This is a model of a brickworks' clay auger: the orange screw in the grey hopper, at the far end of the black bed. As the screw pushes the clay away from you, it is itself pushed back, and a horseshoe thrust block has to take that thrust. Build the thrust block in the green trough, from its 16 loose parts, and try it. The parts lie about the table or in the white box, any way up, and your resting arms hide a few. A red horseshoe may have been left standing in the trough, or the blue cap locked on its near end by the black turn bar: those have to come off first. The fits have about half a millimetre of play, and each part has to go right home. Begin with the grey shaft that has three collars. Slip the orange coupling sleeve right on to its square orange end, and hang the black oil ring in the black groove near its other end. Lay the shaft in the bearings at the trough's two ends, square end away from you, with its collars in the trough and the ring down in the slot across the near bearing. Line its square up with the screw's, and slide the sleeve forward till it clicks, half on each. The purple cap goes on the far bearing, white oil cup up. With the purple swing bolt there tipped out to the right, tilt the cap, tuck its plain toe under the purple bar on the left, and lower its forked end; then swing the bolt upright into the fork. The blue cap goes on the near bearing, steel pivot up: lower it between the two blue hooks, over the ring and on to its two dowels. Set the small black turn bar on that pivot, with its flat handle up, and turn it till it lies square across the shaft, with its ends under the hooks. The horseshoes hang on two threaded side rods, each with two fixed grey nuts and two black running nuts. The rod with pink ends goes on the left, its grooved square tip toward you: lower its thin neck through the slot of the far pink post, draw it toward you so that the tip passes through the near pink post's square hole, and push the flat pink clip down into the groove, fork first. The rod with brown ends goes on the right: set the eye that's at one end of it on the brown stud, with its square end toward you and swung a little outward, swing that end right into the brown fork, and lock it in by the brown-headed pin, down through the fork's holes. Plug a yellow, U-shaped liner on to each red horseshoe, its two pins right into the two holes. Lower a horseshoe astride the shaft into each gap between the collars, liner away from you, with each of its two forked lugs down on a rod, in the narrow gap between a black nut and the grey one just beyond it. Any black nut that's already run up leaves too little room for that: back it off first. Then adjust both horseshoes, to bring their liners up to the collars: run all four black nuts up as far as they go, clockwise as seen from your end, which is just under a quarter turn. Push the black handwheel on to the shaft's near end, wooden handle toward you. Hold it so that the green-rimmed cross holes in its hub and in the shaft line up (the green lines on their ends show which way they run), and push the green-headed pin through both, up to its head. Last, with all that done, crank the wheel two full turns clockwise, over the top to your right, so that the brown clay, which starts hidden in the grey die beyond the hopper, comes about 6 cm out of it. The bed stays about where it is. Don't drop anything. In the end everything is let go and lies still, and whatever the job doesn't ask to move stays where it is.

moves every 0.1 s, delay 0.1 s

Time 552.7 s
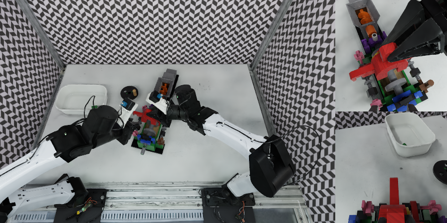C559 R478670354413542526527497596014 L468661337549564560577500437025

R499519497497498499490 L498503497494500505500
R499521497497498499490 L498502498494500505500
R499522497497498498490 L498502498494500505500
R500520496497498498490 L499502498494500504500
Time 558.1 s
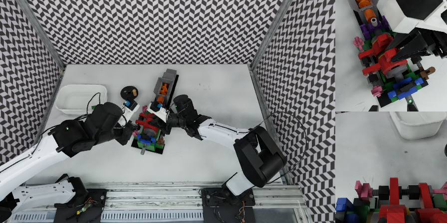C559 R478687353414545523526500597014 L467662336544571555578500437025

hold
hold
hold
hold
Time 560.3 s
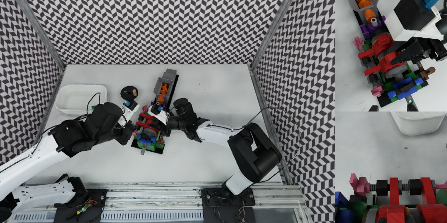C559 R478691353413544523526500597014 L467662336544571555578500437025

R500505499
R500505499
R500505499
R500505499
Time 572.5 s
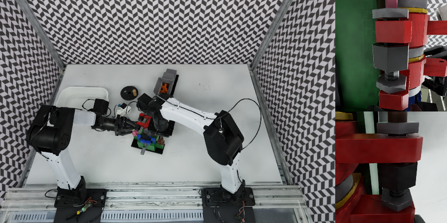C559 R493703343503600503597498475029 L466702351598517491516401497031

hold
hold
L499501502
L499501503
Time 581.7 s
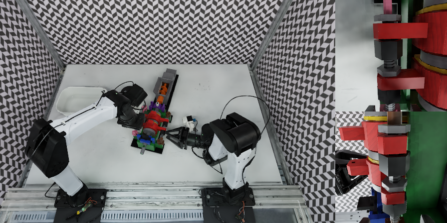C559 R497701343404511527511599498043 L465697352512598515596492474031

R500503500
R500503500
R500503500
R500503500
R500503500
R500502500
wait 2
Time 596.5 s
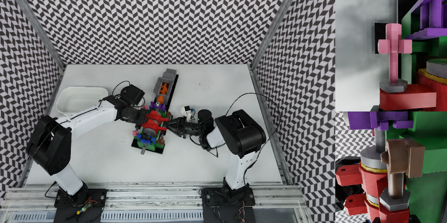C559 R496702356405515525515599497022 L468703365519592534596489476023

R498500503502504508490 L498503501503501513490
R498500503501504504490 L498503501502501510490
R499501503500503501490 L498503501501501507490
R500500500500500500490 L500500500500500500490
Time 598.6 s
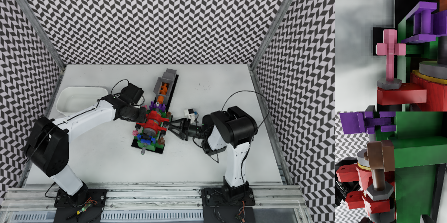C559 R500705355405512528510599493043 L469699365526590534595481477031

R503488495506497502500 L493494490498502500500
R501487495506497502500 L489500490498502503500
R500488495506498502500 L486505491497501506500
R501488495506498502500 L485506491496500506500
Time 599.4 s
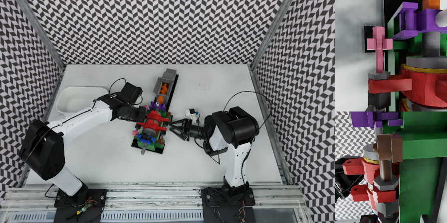C559 R501702354404509526508600498043 L469697363530590533594478475031

L493503498499500503500
L496501500
R500502500
R500502500
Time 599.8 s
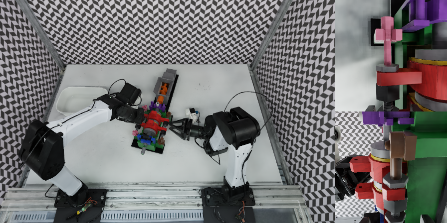C559 R501701354404508526508600499043 L467697362527591531595480475031

R500502500
R500502500
R500502500 L501499501
R500502500
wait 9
R508491502 L495484501501496499500
R515480504499501498500 L489469501501492498500
R520469513501502498500 L481465503500488498500
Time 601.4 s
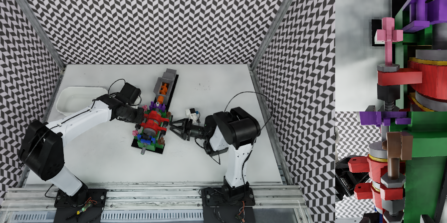C559 R504699356405509529509600498043 L466693362527590533595479478031

R518462519504502497500 L477467506499484499500
R516468522503501496500 L474477505496482500500
R509483515500500497500 L481491501495487501500
R509485518499502495500 L482494500494487501500
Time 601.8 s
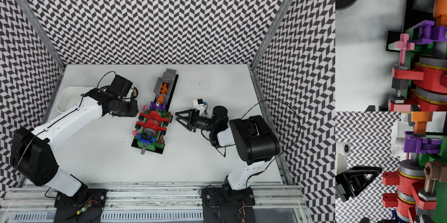C559 R509689363406510534512599503043 L460686365524590537597477492031

R509484522499504494500 L482492500495487500500
R513473531503506493500 L480487503495484499500
R511475526504506495500 L485489503496487499500
R509479528503506493500 L485493503496487500500
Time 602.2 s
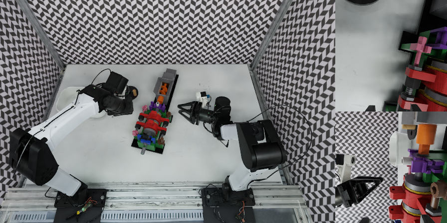C559 R512683370409514538517598505043 L455684366521591536597476505031

R506482530502507491500 L484498503494486500500
R507474538505508489500 L481500504493484500500
R506476529505507491500 L485501504494487500500
R501483530504507489500 L485503505493486500500
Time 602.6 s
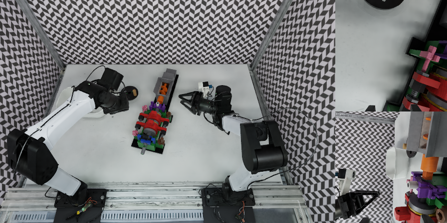C559 R513678380412520544525597506043 L450682367518592536595474518031

R496489533503508486500 L483505505492485500500
R493489537504507486500 L482505506492484500500
R486491538505508483500 L479507507492481500500
R483497537504509480500 L477508507491480500500
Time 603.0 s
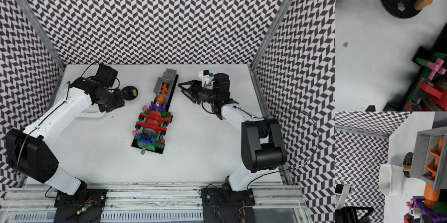C559 R511673391419527552537592509043 L445681369515592535591473532031

R486499528503508483500 L481508506492483500500
R483497528506508481500 L479508507491481500500
R481499528507509478500 L478509507491479500500
R471501529508509475500 L474511509490476499500
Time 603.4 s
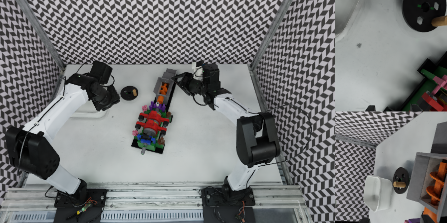C559 R503672400430540560556582512043 L437680373510594533581473552031

R465502525509509474500 L471513508490474499500
R465506520509509473500 L471514508489474499500
R467509517509510472500 L472515508489475499500
R482508513507508479500 L481513505491482499500
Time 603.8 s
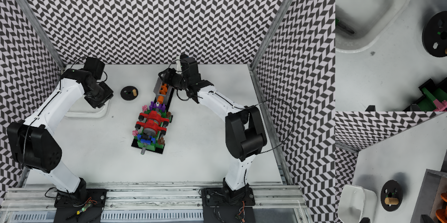C559 R488673405443549566575564516043 L428682377505595529565474572031

R482508510507508480500 L482514503491482499500
R479508509508508479500 L481514503491481499500
R480504510508507482500 L483513504492483499500
R471506504508505482500 L481515504491482499500
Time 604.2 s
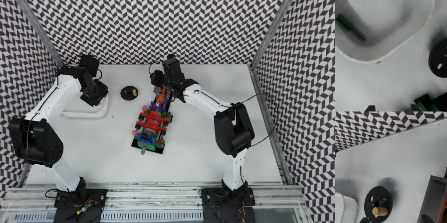C559 R481677406455554571585550516043 L423683379503596527552475582031

R471509501508505481500 L481516503490482499500
R474507504508505482500 L482515503491483500500
R473511501507505482500 L481516503491483499500
R472513500507505481500 L481516502491483499500
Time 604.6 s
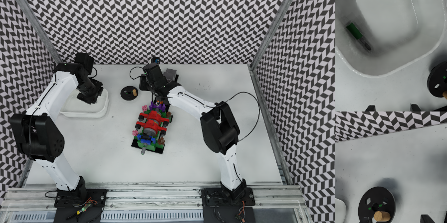C559 R470681405465556575592534518043 L418685381501597524538477590031

R473513500508505482500 L482516502491483499500
R471516497508505482500 L482517502490483499500
R474518497507505483500 L484517501490484499500
R477515498506505485500 L485517500490485499500
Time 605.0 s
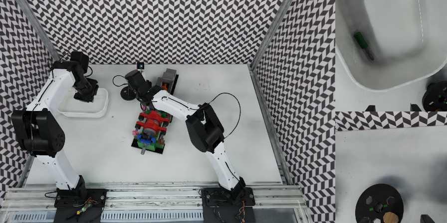C559 R459687403475556579597516519043 L412687384500598521523479595031

R482512499506504488500 L487516498491487499500
R491506500504504491500 L492514496492490500500
R494504502504504494500 L493514496492491499500
R494503504503503496500 L494515497492492499500
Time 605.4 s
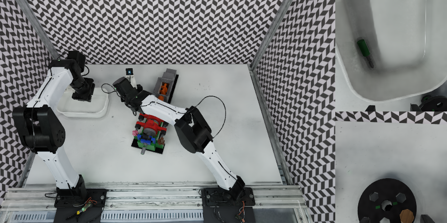C559 R454692402482556581598506518043 L409688384499598519512481597031

R492505504503503497500 L493516497492492498500
R491507502502502498500 L494516496492493498500
R491507501502501498500 L496515496492493498500
R491505500502501498500 L497514496492494497500
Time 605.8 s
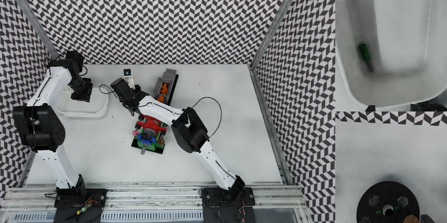C559 R452695404484555582598503517043 L406690385499598518505482598031

R491503501502501498500 L498515496492494497500
R491502501503501499500 L498515496492494497500
R493502500 L499514495492496497500
R495501500 L501513495493497498500
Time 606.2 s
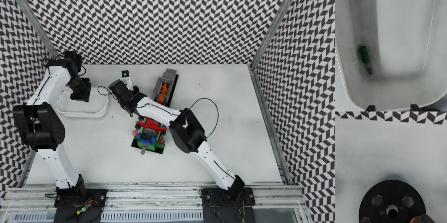C559 R450697404485555582598501518043 L405691386500599517500483599031

R496499501 L501512494493498498500
R496497501 L502512494493499499500
R496497501 L502512494493499499500
R496497501 L502512494493499499500
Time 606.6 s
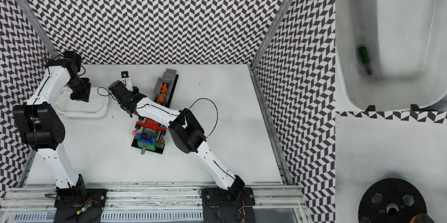C559 R450697404485554583598500517043 L405691385500599515500485599031

R496497501 L502510495494499499500
R497497500 L502506496496499499500
R498497501 L501501498
R499498501
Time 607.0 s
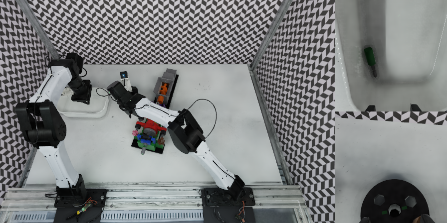C559 R449696404486553583599500517043 L405693384501599511498489599031

R500498501
hold
hold
hold
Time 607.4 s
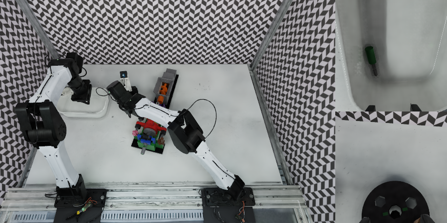C559 R449696404485553584599501517043 L405693384501599511498489599031

L500502486499502500500
L500503472499503500500
L500506458497504500500
L500499457499504501500
L499492475503503501500
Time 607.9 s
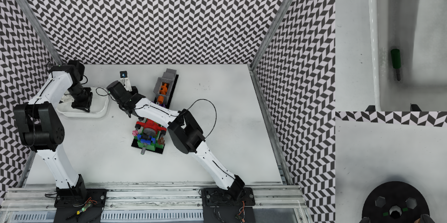C559 R449696404485553584599501517043 L406698372501600503500497600031

L498496475503503501500
L498502470501503501500
L498502473500503501500
L497509487500502501500
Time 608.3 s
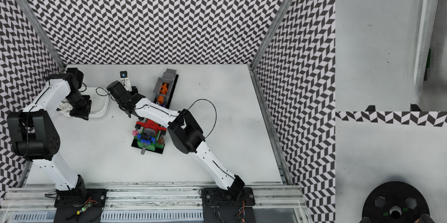C559 R449696404485553584599501517043 L406700363502600500502500600031

L496517499501502501500
L496518499
L495520500
L495521504
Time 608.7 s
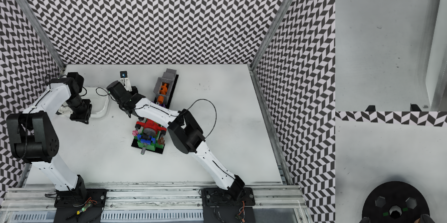C559 R449696404485553584599501517043 L406703363502600500502500600031

L494515507
L493508510
L494502508
L494497509503502501500
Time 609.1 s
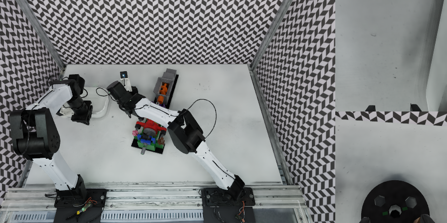C559 R449696404486553584599501517043 L405707365502600499502501600031

L494497507
L493498507501502501500
L493499509
L493500508
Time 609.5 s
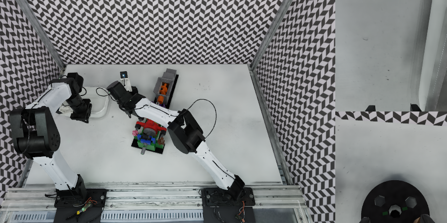C559 R449696404486553584599501517043 L404707367501600501502499600031

L494500506
L493499505499500501500
L493499506
L494499504
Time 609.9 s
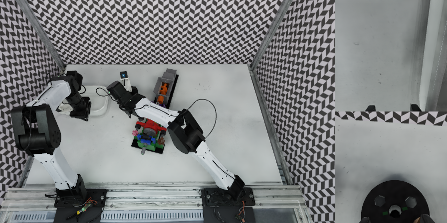C559 R449696404486553584599501517043 L402707369501600500502500600031

L496500501
L497499499
L497500499
L497500499
L497500499
L497500499
L498500499
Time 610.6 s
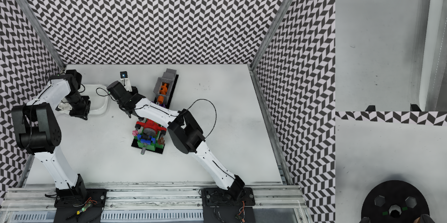C559 R449696404486553584599501517043 L402707370501600500502500600031

hold
hold
hold
L499492496499500500486
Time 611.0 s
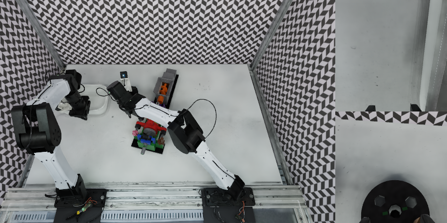C559 R449696404486553584599501517043 L401707370501600500502500600031

L500485492499500500486
L504476500499499500493
L508470508
L509473521
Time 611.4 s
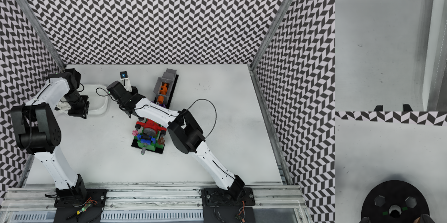C559 R449696404486553584599501517043 L401701371501600500502500600017

L509487523
L509501514496499500500
L507509509494498500500
L507509508495498500500
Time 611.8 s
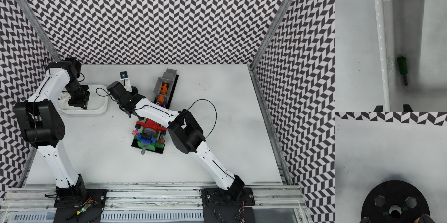C559 R449696404486553584599501517043 L402698378501600499502500600017

L506507511496498500500
L505508509497499500500
L504508505497499500500
L503508503497499500500
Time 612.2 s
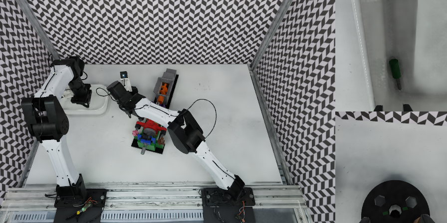C559 R449697404486553584599501517043 L403701382501600497502503600017

L503507503497499500500
L502507504
L502508504497499500500
L502506502
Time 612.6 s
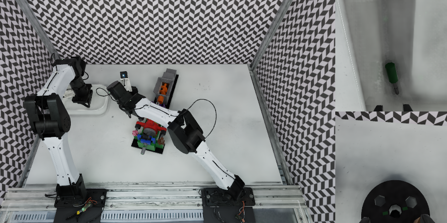C559 R449697404486553584599501517043 L403703384501600494502505600017

L502504501
L502502498
L502500499
L503500499
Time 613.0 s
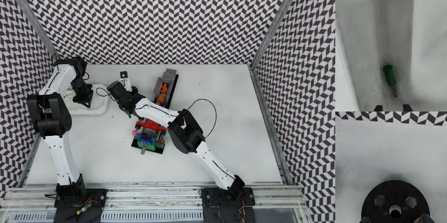C559 R449697404486553584599501517043 L403704384501600493502507600017

L503500499
L502501499
L502501499
L502501500
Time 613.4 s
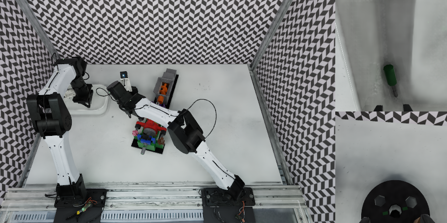C559 R449697404486553584599501517043 L403704384501600493501507600017

hold
hold
hold
hold
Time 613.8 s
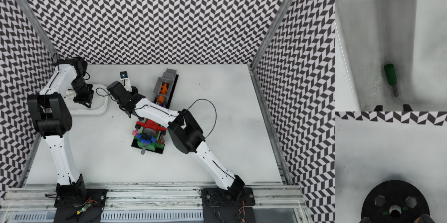C559 R449697404486553584599501517043 L403704384501600493501507600017

hold
L501502500
L502505500
L503508500
L503510501
L504512500
L505513500
L504512500
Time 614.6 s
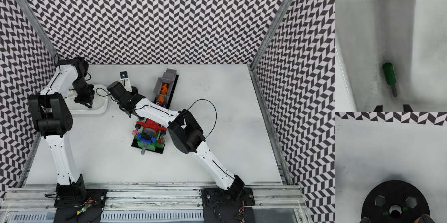C559 R449697404486553584599501517043 L404706384501600493501507600017

L505512500
L505513500
L504512500
L504512500499500500500
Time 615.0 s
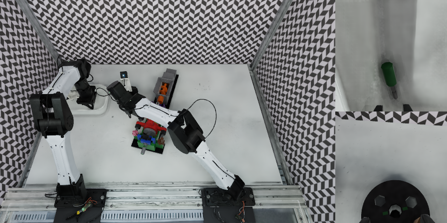C559 R449697404486553584599501517043 L406708384500600492501508600017

L504512501
L504512500
L504510499498500500500
L503508498497500500500
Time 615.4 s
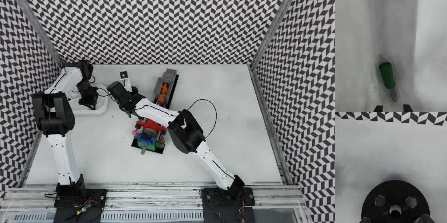C559 R449696404486553584599501517043 L407710384500600491501509600017

L501510498496499500500
L500510498495499500500
L500506498496500500500
L500506497496500500500
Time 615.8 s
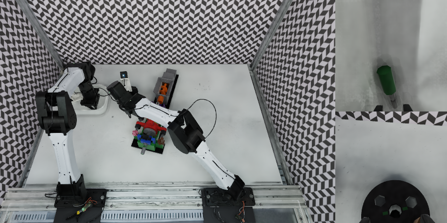C559 R449696404485553584599501517043 L408714384501599487501513599017

L500506497495500500500
L500505497496500500500
L500506496495500500500
L500506494494500500500
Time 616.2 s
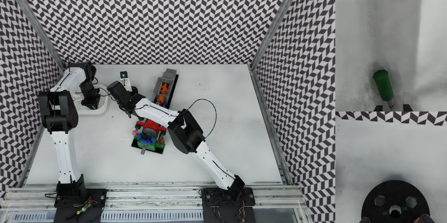C559 R449696404485553584599501517043 L408715384501599484501516599017

L500507495493500500500
L500508495491500500500
L500507494493500500500
L500508493494500500500
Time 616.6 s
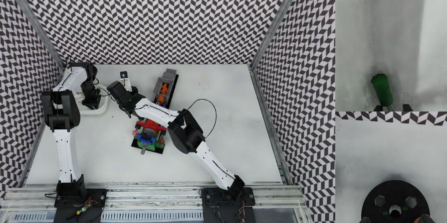C559 R449696404485553584599501517043 L408716385501598479501521598017

L500507494496500500500
L500507494496500500500
L500507494496500500500
L500507494496500500500
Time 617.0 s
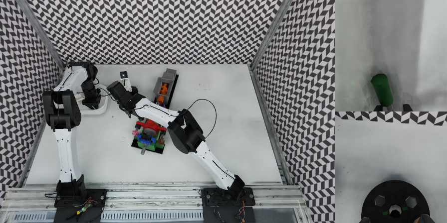C559 R449696404485553584599501517043 L408716385501598478501522598017

L500507494497500500500
L500507494497500500500
L500507494497500500500
L500507494497500500500
L500500500500500500500
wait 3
L499498498498500500500
L499496496497500499500
L498495496497499499500
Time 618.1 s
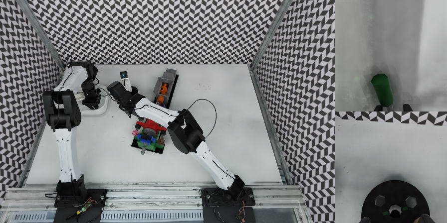C559 R449696404485553584599501517043 L408716385501597477501523597017

L499497494
L499498493
L500498496
L499498497
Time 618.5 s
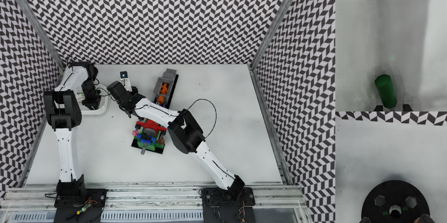C559 R449696404485553584599501517043 L408718382501596472501528596017

L499493503503500499500
L499492504504500499500
L500492504504500499500
L500492504504500499500
L500492504504500499500
